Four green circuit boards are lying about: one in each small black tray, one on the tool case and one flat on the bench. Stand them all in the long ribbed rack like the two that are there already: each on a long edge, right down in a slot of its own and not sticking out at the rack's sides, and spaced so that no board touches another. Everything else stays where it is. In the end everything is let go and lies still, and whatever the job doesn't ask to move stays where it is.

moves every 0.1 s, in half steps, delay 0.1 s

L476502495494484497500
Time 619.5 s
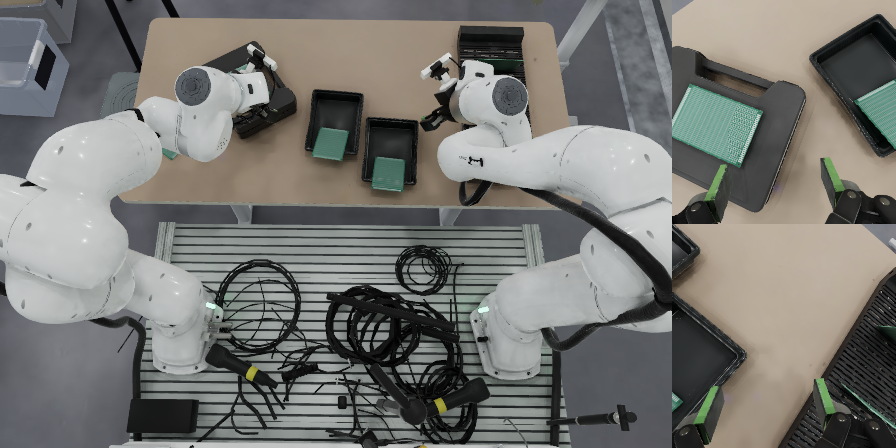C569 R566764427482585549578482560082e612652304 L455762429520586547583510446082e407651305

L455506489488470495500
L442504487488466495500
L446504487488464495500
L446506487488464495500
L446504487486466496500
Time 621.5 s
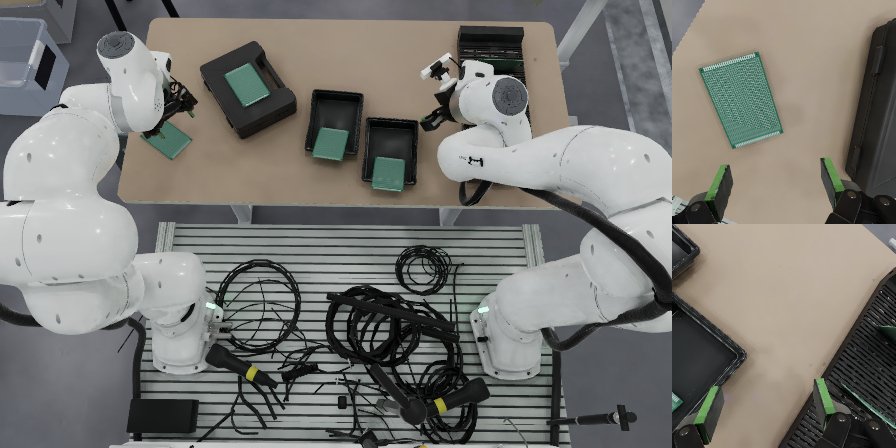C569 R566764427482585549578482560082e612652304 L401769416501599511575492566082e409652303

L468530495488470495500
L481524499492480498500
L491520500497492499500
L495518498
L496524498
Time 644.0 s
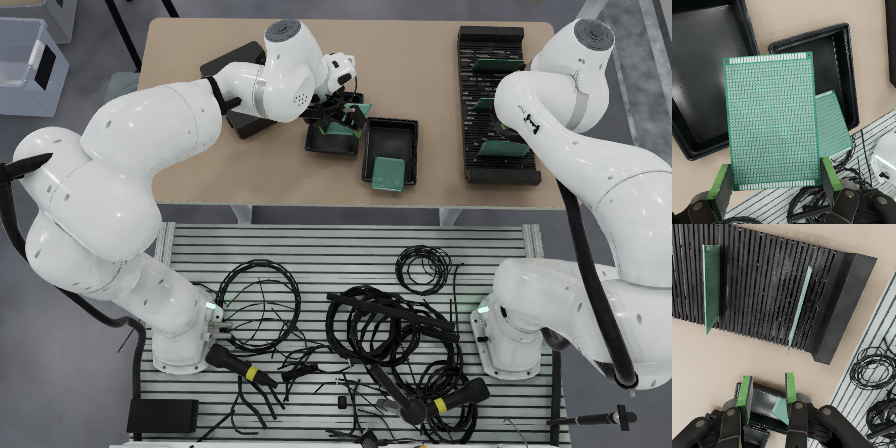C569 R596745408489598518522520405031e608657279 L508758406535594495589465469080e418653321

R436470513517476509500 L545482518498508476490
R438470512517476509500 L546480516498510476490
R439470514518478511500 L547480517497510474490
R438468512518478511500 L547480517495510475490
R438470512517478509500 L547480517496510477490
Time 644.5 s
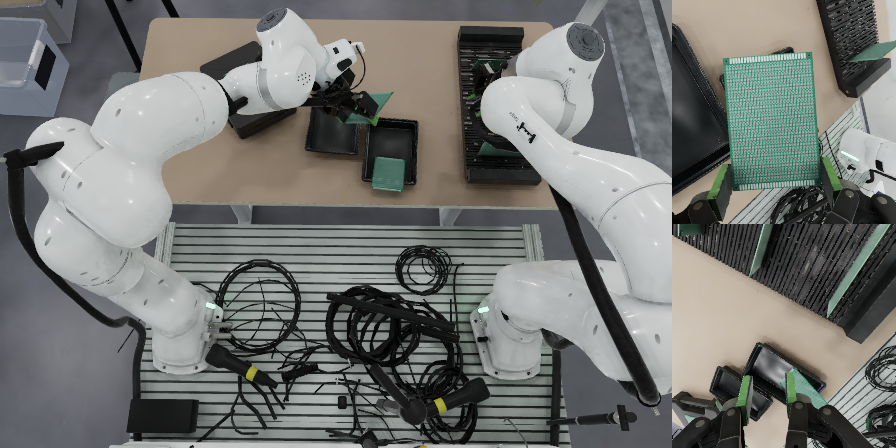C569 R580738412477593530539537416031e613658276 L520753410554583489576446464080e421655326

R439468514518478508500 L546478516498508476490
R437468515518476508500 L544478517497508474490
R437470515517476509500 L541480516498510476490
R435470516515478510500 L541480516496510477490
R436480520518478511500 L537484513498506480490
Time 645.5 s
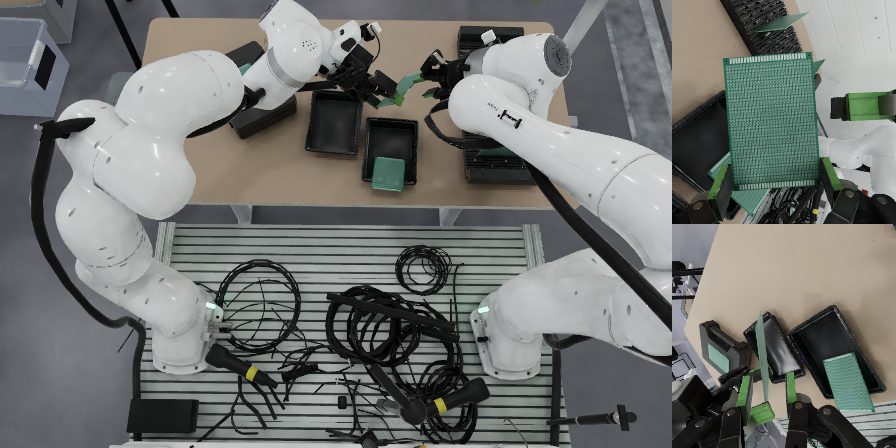C569 R550733421452578541558563449031e620654288 L537744416576562479550424458080e426659337

R484514512
R488512511
R490510510
R491508508
R494502506
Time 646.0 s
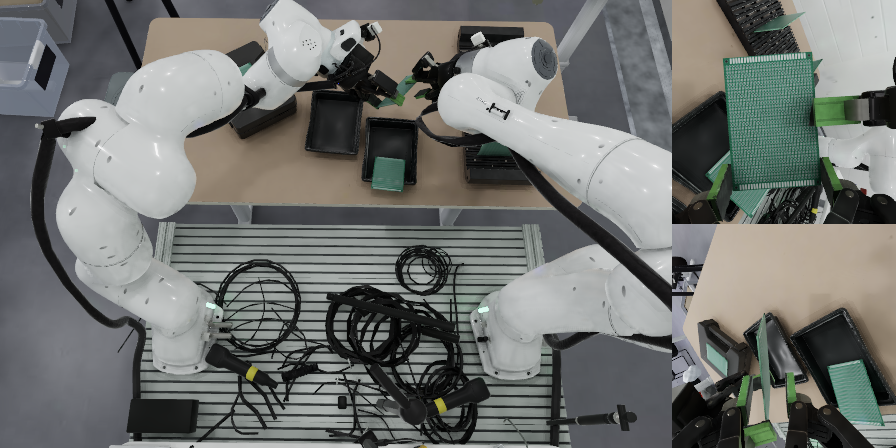C569 R547737424452577541559563450031e619653294 L537744416576561479549424458080e426660337

R494502506
R494504506
R491508508
R492506507
R496500505
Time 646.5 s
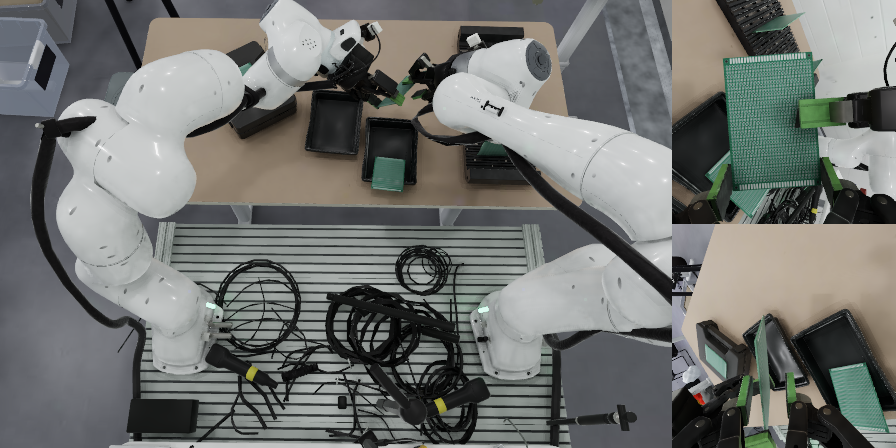C569 R545739425452577541559563450031e618653296 L537744416576561479549424458080e426660337

R499494503
R498494501
R500496500
hold
hold
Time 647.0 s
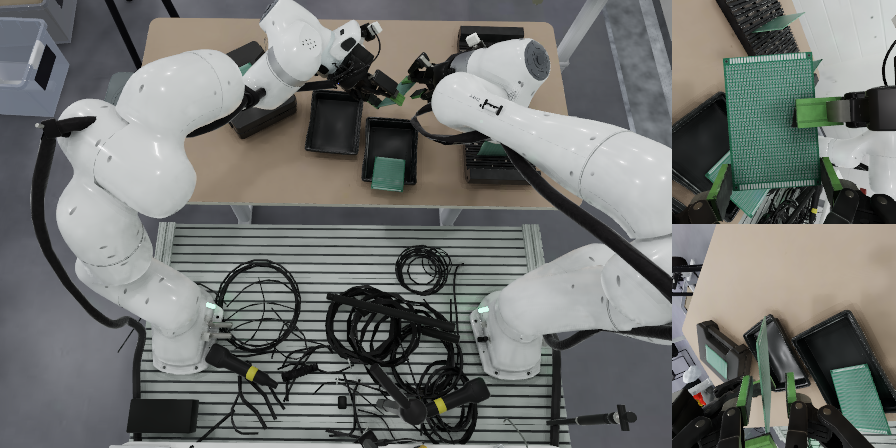C569 R545739425451577541559563450031e617653297 L537744416576561479549424458080e426660337

hold
hold
hold
hold
R498496501500500500482
R498492504498502501482
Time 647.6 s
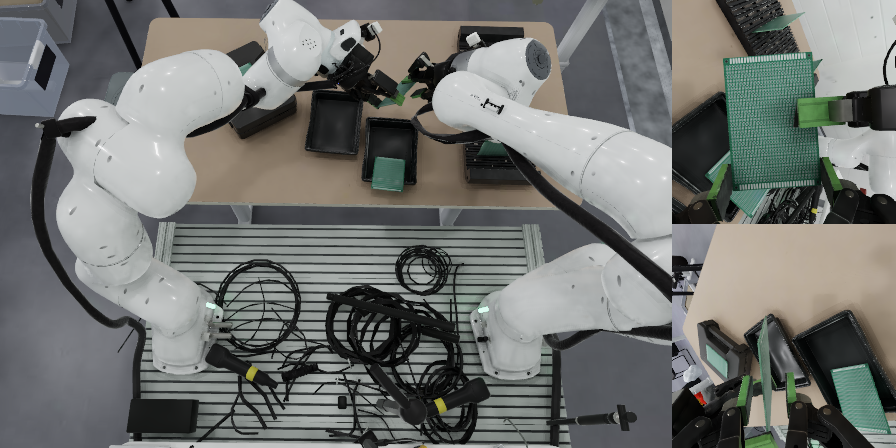C569 R545739425451577541559564450029e618653297 L537744416576561479549424458080e426660337

R498494504498502501472
R499500503499500498481
R501504502501500497489
hold
R499504503
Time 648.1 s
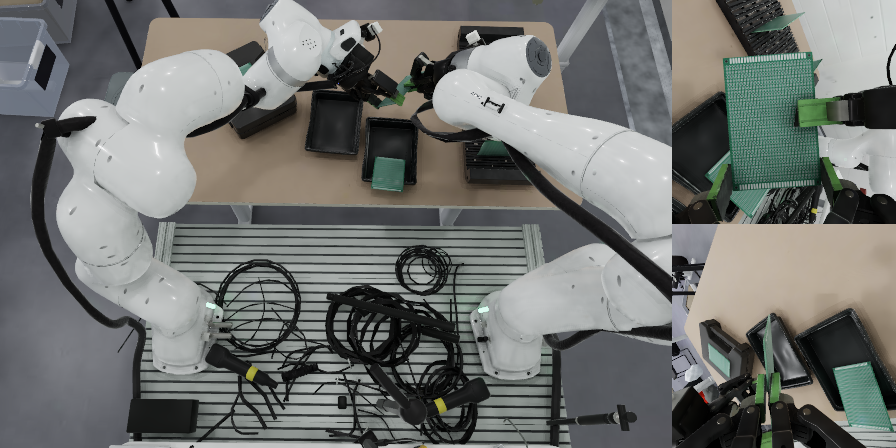C569 R544738425451577540558564450003e618653297 L537744416576561479549424458080e426660337

R499504503
R501504502 L500500500500500500514
hold
L488486507500498504500
L473476513501496506500
R528502500495508498497 L466484496502494515500
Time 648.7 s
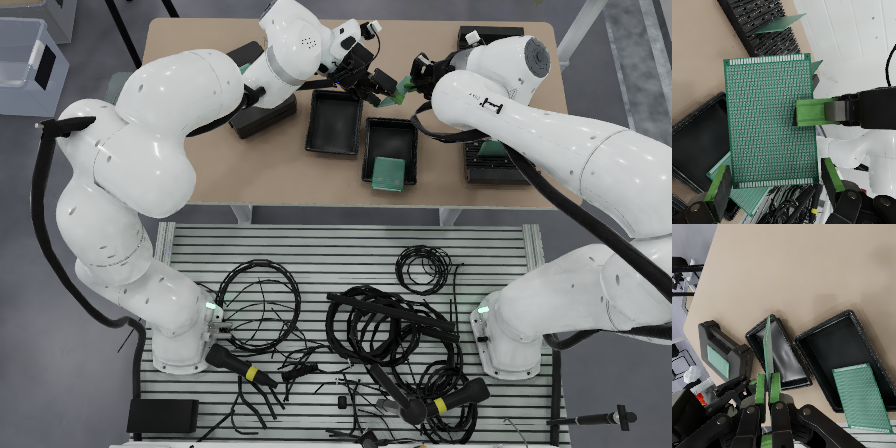C569 R545738426451577541559563450003e617653297 L536743417576562480551424458082e426659336

R555502499487514498497 L469504474499492523500
R576502496481520495497 L488526459501490527500
R572498494478524494497 L499528462502488524500
R568502494477528492497 L500536463502488524500
R566502495477528492497 L498534464502490524500
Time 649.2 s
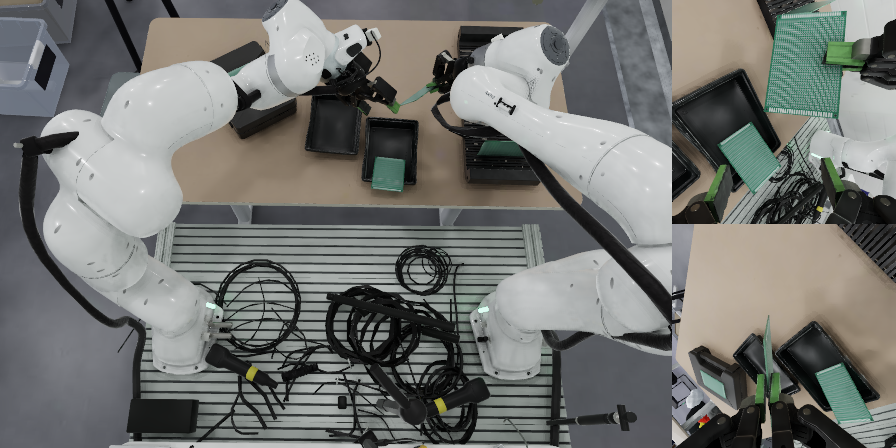C569 R560740426461584537550553432003e616653293 L532745410564575485567436463082e423656329

R569500496477526492497 L500530463502490524500
R570500497475526493497 L502532462500488525500
R570500497475526493497 L503532464503488526500
R568502498477526492497 L500532463503490526500
R568502498477526492497 L500530463502490524500
